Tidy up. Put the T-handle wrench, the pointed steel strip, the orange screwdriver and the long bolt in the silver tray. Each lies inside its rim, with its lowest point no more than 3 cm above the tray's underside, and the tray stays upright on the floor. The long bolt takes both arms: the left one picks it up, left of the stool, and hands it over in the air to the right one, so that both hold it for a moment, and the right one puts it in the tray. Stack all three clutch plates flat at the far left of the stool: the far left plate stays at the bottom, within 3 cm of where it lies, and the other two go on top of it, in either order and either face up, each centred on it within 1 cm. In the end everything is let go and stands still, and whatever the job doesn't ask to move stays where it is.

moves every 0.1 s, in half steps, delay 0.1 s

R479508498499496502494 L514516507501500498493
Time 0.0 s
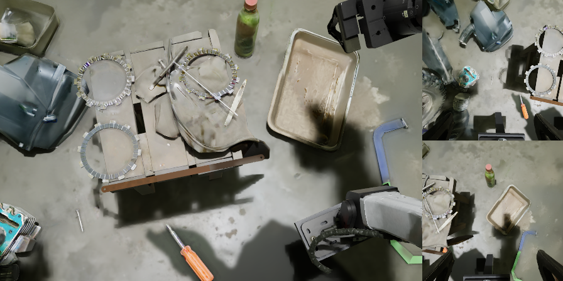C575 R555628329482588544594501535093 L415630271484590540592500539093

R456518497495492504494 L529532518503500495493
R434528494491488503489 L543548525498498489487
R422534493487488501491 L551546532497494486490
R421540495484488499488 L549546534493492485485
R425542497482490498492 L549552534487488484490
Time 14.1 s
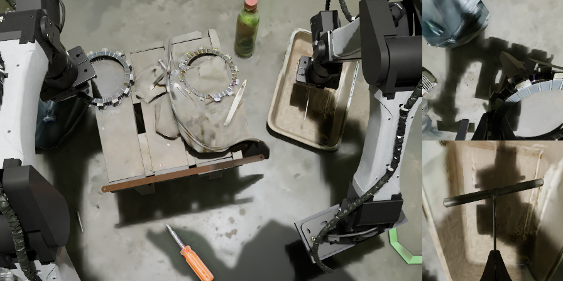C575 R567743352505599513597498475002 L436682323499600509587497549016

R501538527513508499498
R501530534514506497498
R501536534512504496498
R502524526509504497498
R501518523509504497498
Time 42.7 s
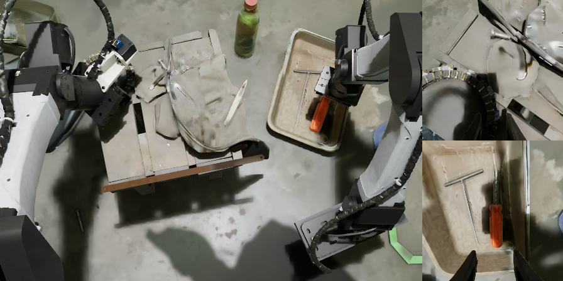C575 R578732342511598519591498458042 L458680320537587532573494432030

R503412507 L501482503
R503410507 L501474503507500500500
R501410498496500495500 L501466503510500500500
R502398494493500495500 L501458503512500501500
R502410501 L501456503513500502500
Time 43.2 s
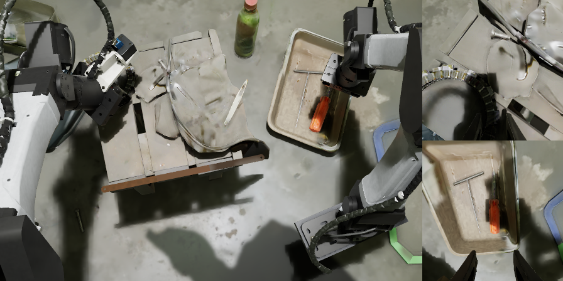C575 R578718342511598516591497458042 L458680320537587532573495432030

R498408499498500496495 L501446503516500501500
R496406492496500495495 L501436503519500501500
R493394488495500494500 L500432500519500501500
R496406495 L501442498516500501500
R490406490 L491454484511496502500
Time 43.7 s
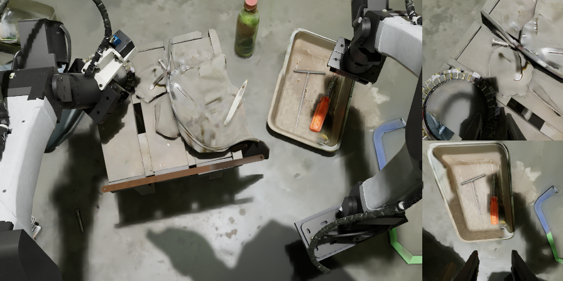C575 R577705342511598515590496457038 L458675320536586536573498432030

R485408480495500497500 L480466469508492503500
R479398478495500497500 L472472456505490503500
R484410484 L474474463505490503500
R478412480 L473472465504490505500
R470414470 L474478460501488506500
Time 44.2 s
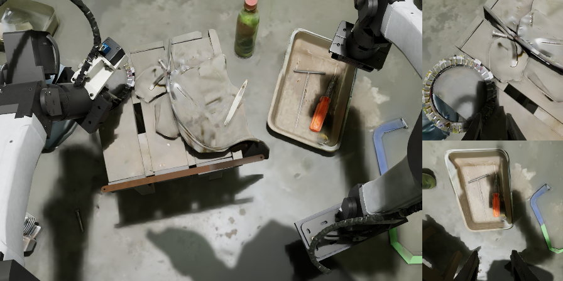C575 R573689342511598514590496458038 L455672315534585540575501434030

R459404467498500496500 L469480450498486506500
R469416474 L473480457499486504500
R467420470 L469480450498484506500
R461426461 L465482442498482506500
R462432464 L466486443497484505500
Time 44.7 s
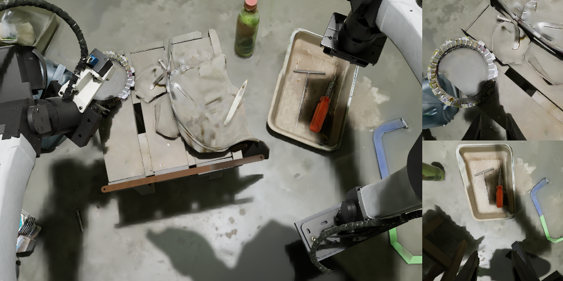C575 R566678339511599512591495458038 L450671309529586541579502439030

R454432464502502497495 L461484437495482507500
R454434461504504498495 L459484433494480508500
R443436456 L453488419492476509500
R437438454506506499500 L451486413493474510500
R438444453506506499500 L451486413493474510500
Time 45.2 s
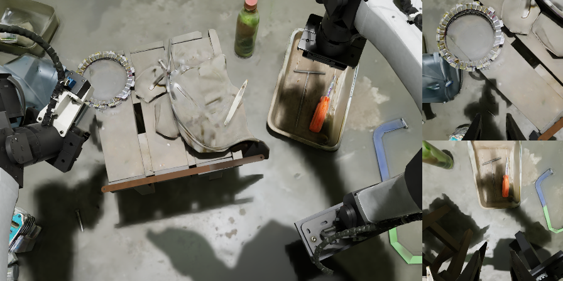C575 R554671333510599510592495460033 L442669298521589541585504448030

R438448453506508499500 L451490413490474510500
R438454453506508499500 L451494413490474510500
R437458454507508500500 L452500411488474511500
R438462455507508500500 L456508409488474511500
R439466458507508500500 L456512412485474511500
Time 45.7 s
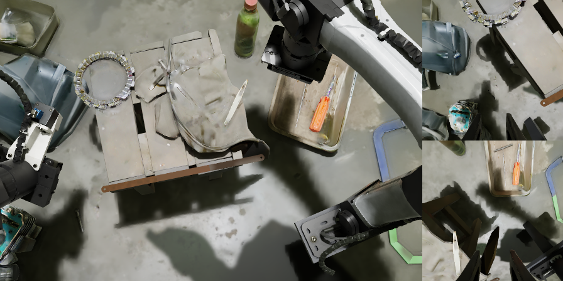C575 R536665324508599511592497461033 L431668282508592540593507465030

R439468461506508499500 L460524414485474511500
R438472463506508499500 L460534417483472510500
R443478463504508498495 L467548424484470509500
R446480465504508498495 L471556432484470509500
R452486467505508496500 L477564448487470508500
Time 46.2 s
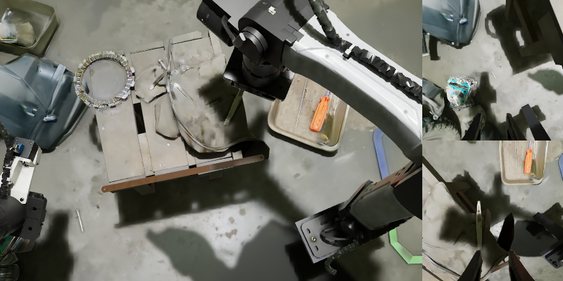C575 R522663316506599512592499461031 L424674268498595531597509480030

R454490471505508496500 L478568461492470509500
R464500475505506496500 L481570478496470509500
R472506481505506496500 L483572486499470509500
R484510489507504497500 L485572497499470509500
R489514495507504497500 L489576502499472509500
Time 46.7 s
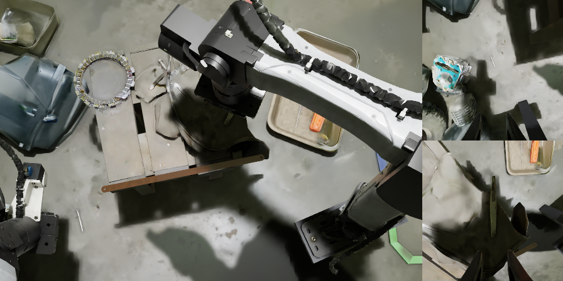C575 R510665309507599511591498458029 L422691258492598520600509497030

R497514501508502496500 L491578506499472509500
R503512502506502495500 L493578507502474508500
R505506503506500495500 L492576509503474509500
R508500503505498496500 L490576510505474511500
R508496503505498496500 L490576515505474513500
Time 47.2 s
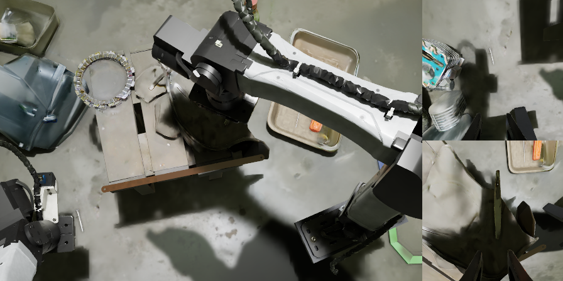C575 R509668309507599511590499457029 L423707256489599513599510509030

R509494501505498496500 L486576517505472513500
R509492501505498496500 L482576519507474515500
R509492501505498496500 L479574520507474515500
R510494500505498496500 L477574523510480514500
R508494498 L477572526511484512500
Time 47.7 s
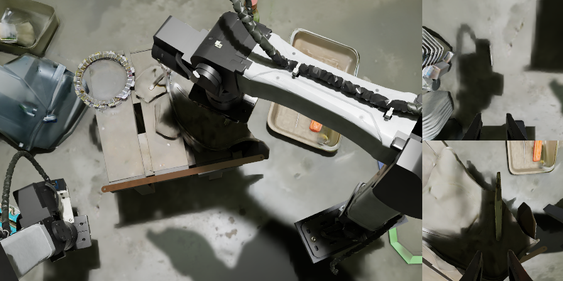C575 R509668309507599513590499457029 L424727255486599506597512523030

R507494497 L476566527513488513500
R504492498 L477556526512492511500
R504492498 L476544527512494511500
R502492497 L476524527512496511500
R501494498 L477518526510496510500
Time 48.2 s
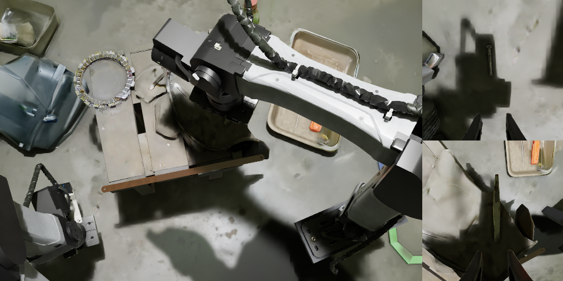C575 R509668309509599514590498457029 L423741256484599506595514527030

L482516519507498507500
L485520511504498505500
L488518504
L489516502
L489516502
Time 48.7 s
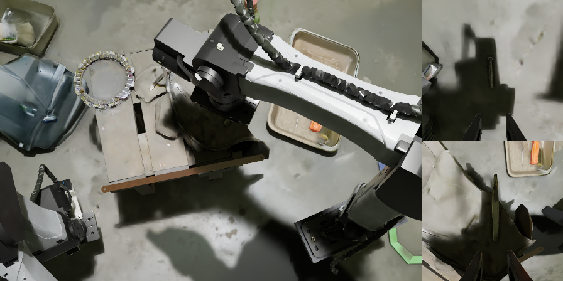C575 R510667309509599514590498457029 L421746259482598510595515528030

L489516502
L490516500
L493508500
L494504498
L495500497
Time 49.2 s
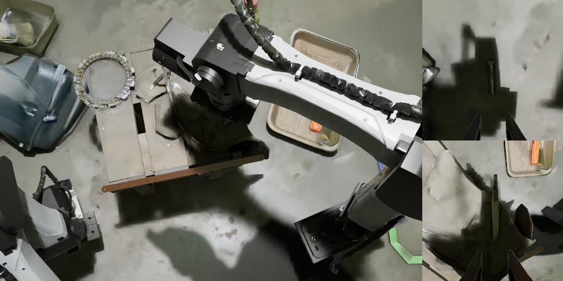C575 R510667309509599514590498457029 L420749260481598511595515529030

L496500495
L497500493
L497500493
L497500493
L497500493
L499500494
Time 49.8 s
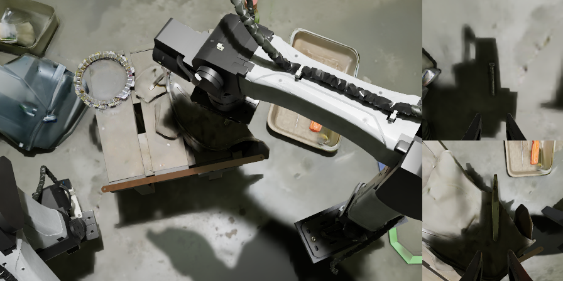C575 R510667309509599514590498457029 L419749260481597511594515529030

L501500496
L501500496
L502500497
L502500497
L502500497
L502500497
hold
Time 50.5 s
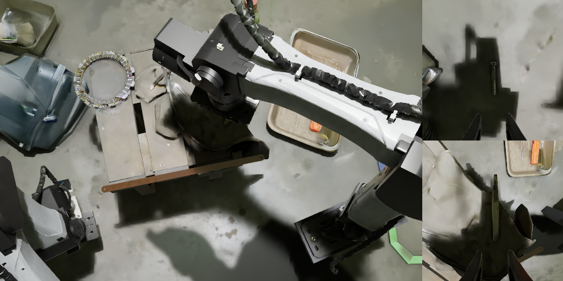C575 R510667309509599514590498457029 L419749260480597511594516529030

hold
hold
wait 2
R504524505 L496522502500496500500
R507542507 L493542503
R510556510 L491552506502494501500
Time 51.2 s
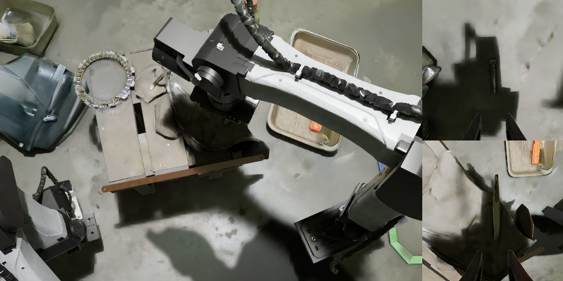C575 R510668309508599514590499457029 L419751259481598509594516529030

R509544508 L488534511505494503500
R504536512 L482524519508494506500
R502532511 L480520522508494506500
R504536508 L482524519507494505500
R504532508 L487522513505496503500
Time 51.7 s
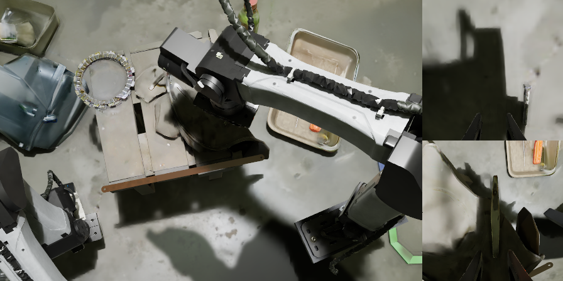C575 R511675310509599514590498457029 L419758259481598508594516529030

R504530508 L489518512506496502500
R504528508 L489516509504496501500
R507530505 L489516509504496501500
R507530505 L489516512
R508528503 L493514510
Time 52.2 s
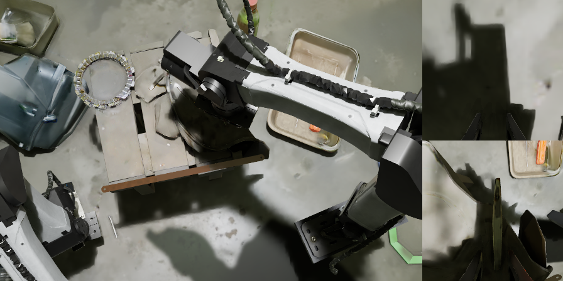C575 R511679311508599515590499457029 L417762260480598508594517531030

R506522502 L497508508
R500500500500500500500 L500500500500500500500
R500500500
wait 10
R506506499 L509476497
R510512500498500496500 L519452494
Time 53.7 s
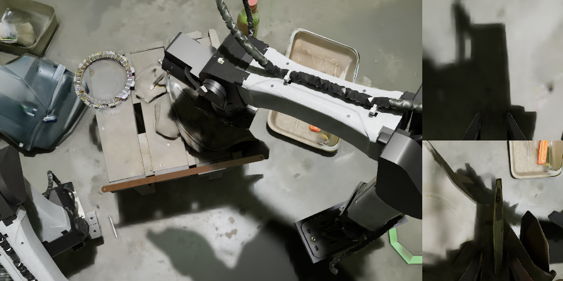C575 R511680311507599515591500458029 L417762260480598508594517531030

R510516500 L543442491505498493500
R510518500 L555442501511494491500
R508518498 L569462506515492486500
R508518498 L579478501515490481500
R507518497 L579496505516488480500
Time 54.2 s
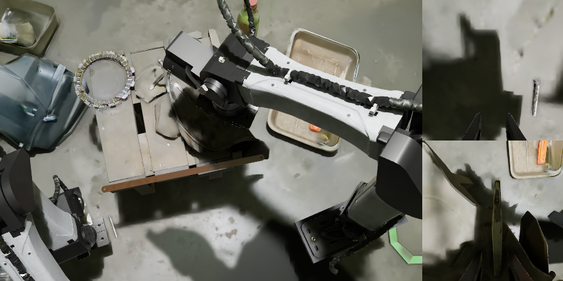C575 R511680312508599515590500457029 L426754255484598507594513531030

R507518497 L567506515518486481500
R507516497 L550510522519486484500
R507514497 L531522519513488487500
R507514497 L518526517510490492500
R507514497 L509528518509494494500
